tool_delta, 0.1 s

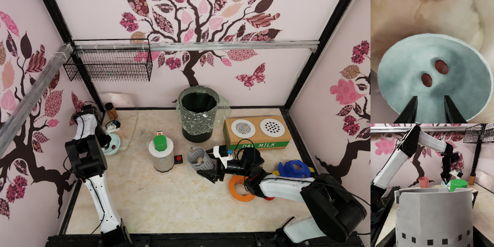R 55 682 379, -99 2 16, 16 1 99, 76. L -426 846 581, -4 99 11, 75 11 -65, 36. Camera 905, -1 76 65, 100 1 0

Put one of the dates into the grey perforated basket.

R500500500500500500459 L504494516503501499499
